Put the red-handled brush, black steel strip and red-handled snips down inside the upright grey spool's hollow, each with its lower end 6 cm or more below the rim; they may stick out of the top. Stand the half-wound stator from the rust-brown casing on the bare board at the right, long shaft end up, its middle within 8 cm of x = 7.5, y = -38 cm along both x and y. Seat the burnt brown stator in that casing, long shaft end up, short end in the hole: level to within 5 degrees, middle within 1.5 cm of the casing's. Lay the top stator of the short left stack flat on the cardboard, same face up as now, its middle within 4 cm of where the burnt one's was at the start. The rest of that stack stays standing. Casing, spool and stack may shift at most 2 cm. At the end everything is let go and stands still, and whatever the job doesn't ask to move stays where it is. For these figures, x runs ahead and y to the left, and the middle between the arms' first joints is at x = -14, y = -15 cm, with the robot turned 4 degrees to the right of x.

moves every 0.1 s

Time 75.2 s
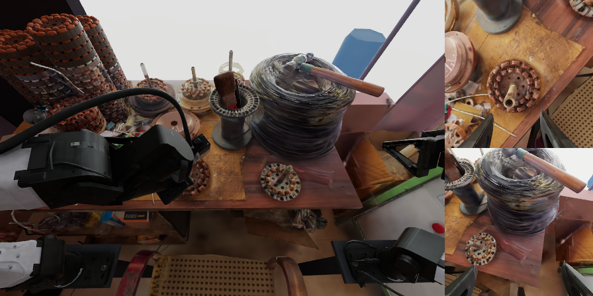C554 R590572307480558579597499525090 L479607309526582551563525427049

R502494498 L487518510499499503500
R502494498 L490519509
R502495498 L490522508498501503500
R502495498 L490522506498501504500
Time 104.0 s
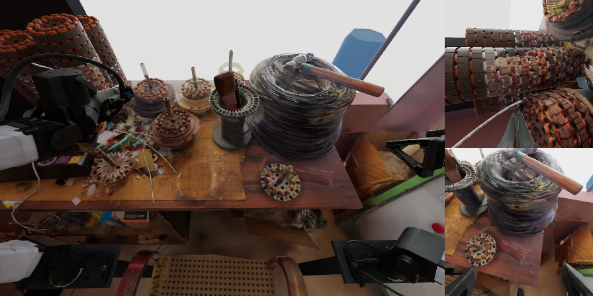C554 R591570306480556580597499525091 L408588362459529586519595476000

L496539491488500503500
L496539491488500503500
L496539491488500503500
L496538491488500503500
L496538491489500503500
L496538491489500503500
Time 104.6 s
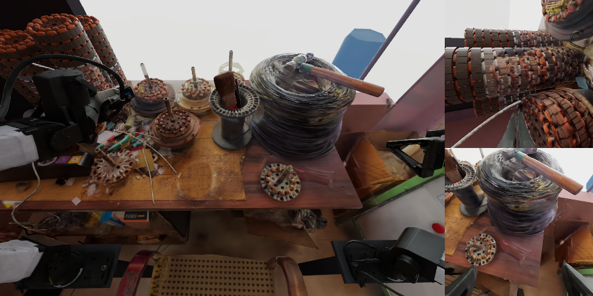C554 R591570306480556580597499525091 L408588362460530586519595476000

L496538491489500503500
L496538491489500503500
L496538491489500503500
L496538491489500503500
L497532493490500503500
L498523496493500502500
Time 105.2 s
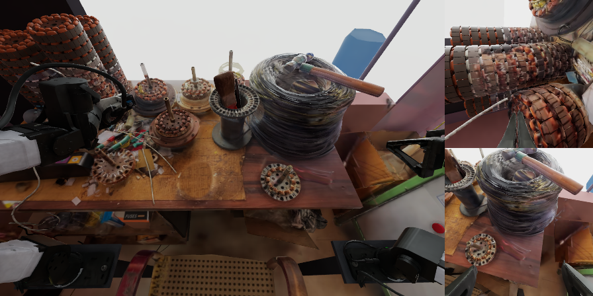C554 R591570306480556580597499525091 L408593360459534585517594471000

L499515498495500502500
L500514499496500502500
L500513499496500501500
L500513499496500501500
L500513499496499501500
L500513499496500501500
L500513499496500501500
L500513499496500501500
L500512499496500501500
L500513499496499501500
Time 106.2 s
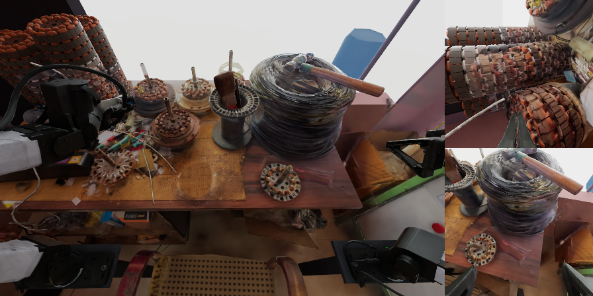C554 R591570306480556580597499525091 L408595360459535584517594469000

L500511499497500501500
L500510499497500501500
L500508499
L500507499
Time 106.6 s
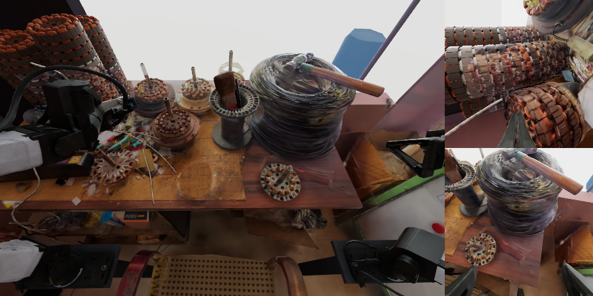C554 R591570306480556580597499525091 L407595359459536584517593468000

L500507499
L500507499
L500507499
L500507500
L500507500
L500505500
L500504499
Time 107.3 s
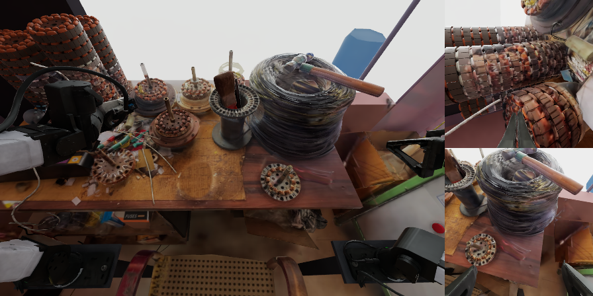C554 R591570306480556580597499525091 L407596359459536584516593467000

L500504499
L500504499
L500503499
L500503500
L500503500
L500503500
L500502500
L500502500
L494503497
L488503495
L484501494
L483495493
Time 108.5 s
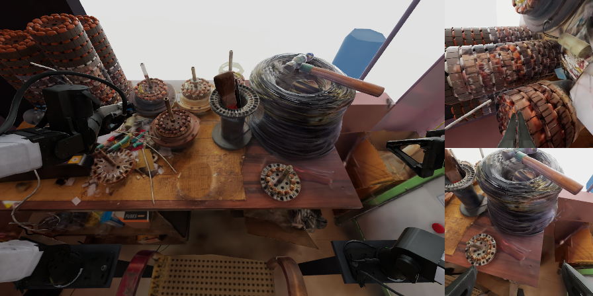C554 R591570306480556580597499525091 L406599358462539584516592464000

L478493492503498501500
L473493491502495502500
L469493489502493502500
L466493488502492503500
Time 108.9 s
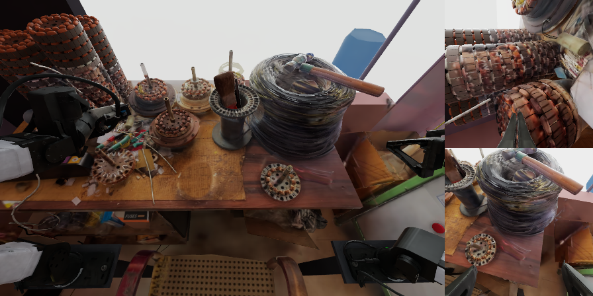C554 R591570306480556580597499525091 L404599357467540586516592464000

L465493488502492503500
L461493487501490504500
L462494487501490504500
L467493488502492503500
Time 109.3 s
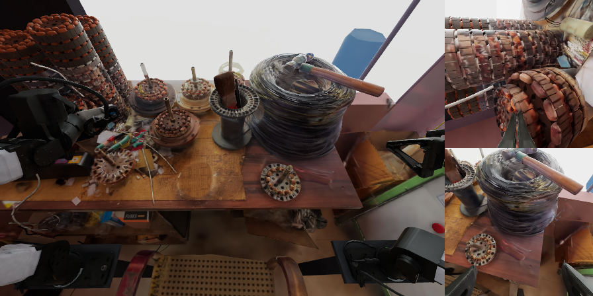C554 R591570306480556580597499525091 L397599355465540585517592464000

L475493490502493503500
L480493493502493503500
L498493495502493503500
L512493495502493502500
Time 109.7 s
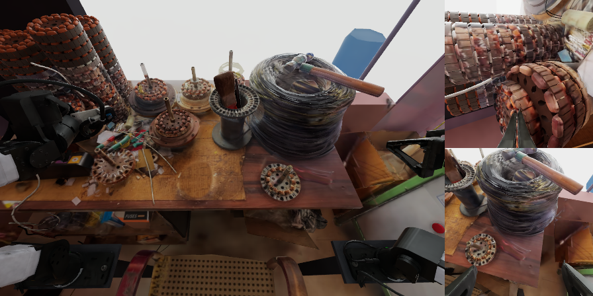C554 R591570306480556580597499525091 L395599354465539585516592464000

L520490486503498502514
L525487478505504500509
L515485468507511499519
L506486464508516499513
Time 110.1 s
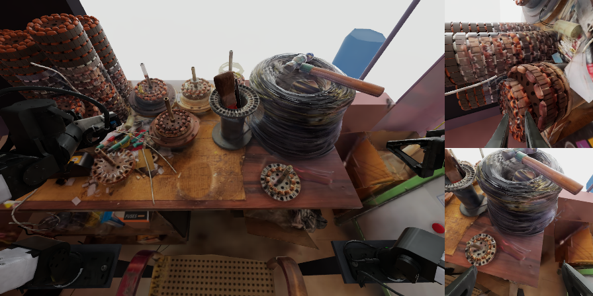C554 R591570306480556580597499525091 L401596345468535588513594467019

L492488469508521499521
L483494476507525500515
L494500488504523501507
L500503493503527501514
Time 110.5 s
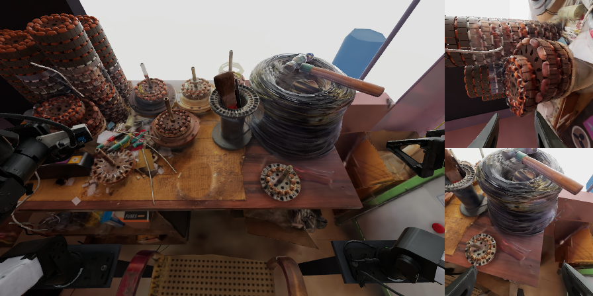C554 R591570306480556580597499525091 L391595337479529593511596473041

L494501494505528501514
L490500492505526501506
L494502497506530501509
L491501500508533501509
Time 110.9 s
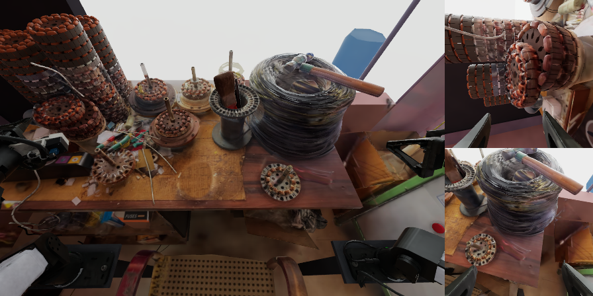C554 R591570306480556580597499525091 L380596334493524597506597476057

L497501501506528500500
L499494508508529501500
L494479516513528504500
L490480515512523504500
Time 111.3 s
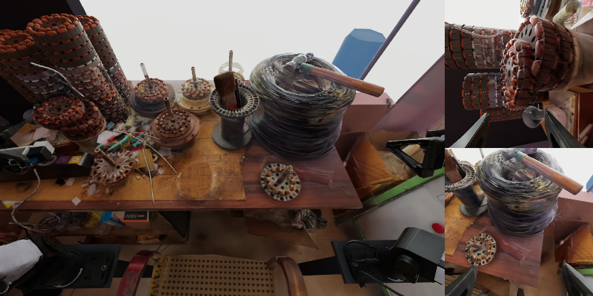C554 R591570306480556580597499525091 L374599337516519597504598480059

L498486515508521502500
L503486517507519502500
L501486518506516503500
L502488516505513503500
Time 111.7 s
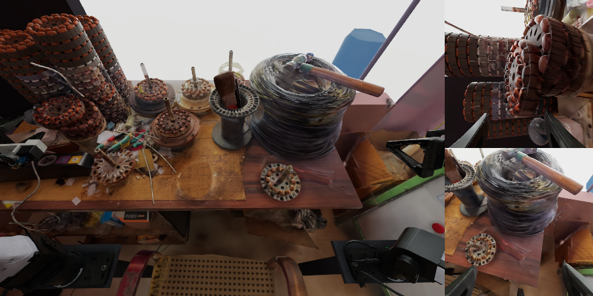C554 R591570306480556580597499525091 L372598342530514594502599484059

L503489511505510503500
L505490510504509503500
L506491511503508502500
L506491513502508503500
